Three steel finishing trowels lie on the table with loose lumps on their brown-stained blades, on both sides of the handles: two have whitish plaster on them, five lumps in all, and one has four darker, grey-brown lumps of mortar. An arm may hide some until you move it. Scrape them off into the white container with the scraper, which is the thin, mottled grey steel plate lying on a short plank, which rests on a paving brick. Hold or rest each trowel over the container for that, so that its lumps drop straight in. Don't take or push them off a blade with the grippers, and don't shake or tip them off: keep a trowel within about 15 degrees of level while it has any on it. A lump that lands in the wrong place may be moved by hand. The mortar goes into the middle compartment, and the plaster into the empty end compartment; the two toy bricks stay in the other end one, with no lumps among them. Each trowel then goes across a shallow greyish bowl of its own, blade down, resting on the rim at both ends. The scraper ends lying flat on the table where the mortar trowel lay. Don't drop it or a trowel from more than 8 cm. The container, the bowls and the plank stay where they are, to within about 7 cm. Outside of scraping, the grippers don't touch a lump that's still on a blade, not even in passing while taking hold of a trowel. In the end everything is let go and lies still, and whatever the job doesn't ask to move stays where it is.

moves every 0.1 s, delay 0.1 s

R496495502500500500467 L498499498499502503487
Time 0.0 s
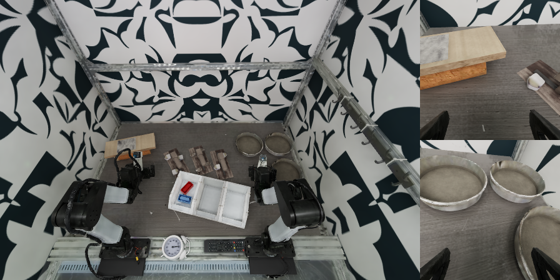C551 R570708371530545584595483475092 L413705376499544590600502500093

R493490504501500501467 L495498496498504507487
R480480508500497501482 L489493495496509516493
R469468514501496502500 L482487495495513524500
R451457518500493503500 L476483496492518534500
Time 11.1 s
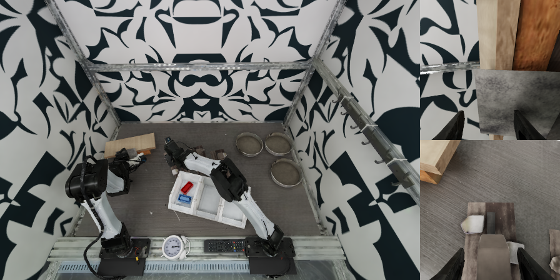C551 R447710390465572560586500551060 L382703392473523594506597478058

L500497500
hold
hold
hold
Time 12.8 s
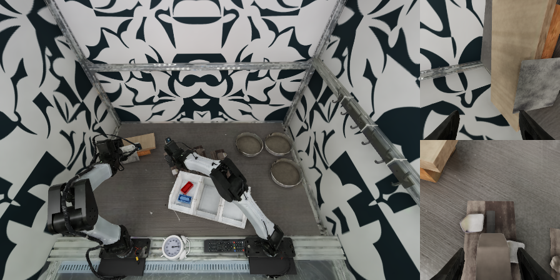C551 R448711390465572559586500551059 L384685391478553582515584449069

L505540479458499486500
L505541477456500487500
L506538474455501487500
L507536472455501487500
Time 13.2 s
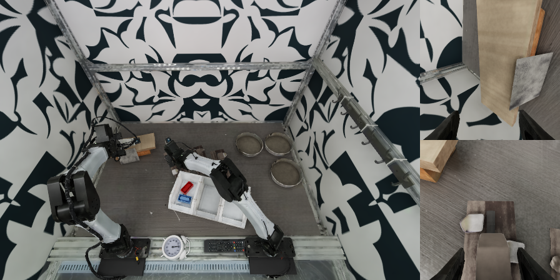C551 R448711390465572559586500551059 L383685393482575564521567428069

L507535469455501487500
L508534466455501487500
L508532464455500487500
L508532465461500488500
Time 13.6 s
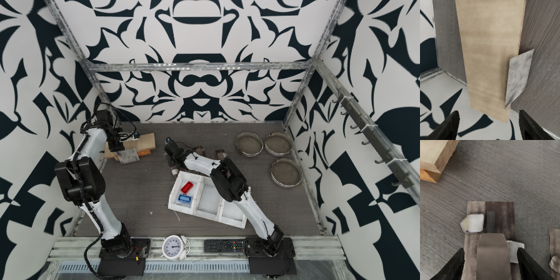C551 R448710390465572560586500551059 L383686395488591540524542413069

L507534467467500490500
L508532464474500491500
L507526468479500493500
L506521472484500494500
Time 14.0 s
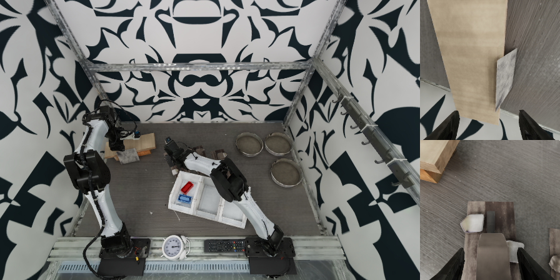C551 R448710390465572560586500551059 L383689393492597523526524406069

L505519477486500494500
L504519479487500494500
L504519480487500495500
L504518482489500495500
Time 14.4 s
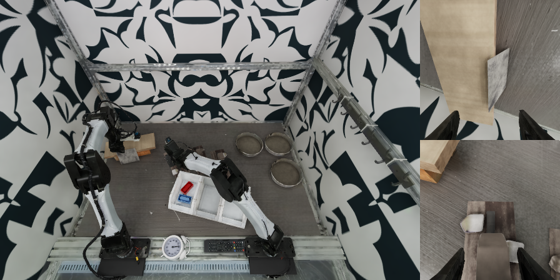C551 R448710390465572560586500551059 L384690391493598518526519405069

L504513485491500496500
L503506489495500497500
L502503493497500499500
L501502496
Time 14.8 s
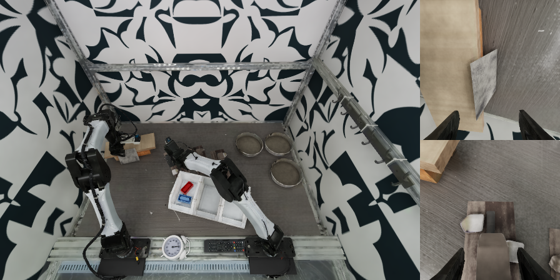C551 R448710390465572560586500551059 L384694387497599511527511404069

L501501498
L501501498
hold
hold
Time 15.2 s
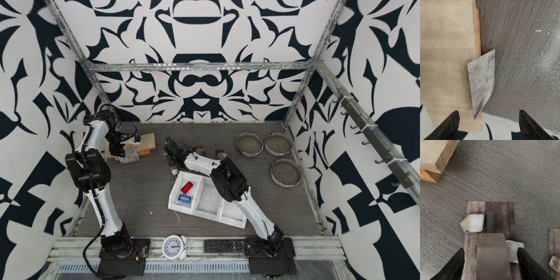C551 R448710390465572560586500551059 L384694387497599510527510404069

hold
L500498501
L500498501
L499500502500500500500
L499502503499500500500
L497508505497500500500
L497514507496500499500
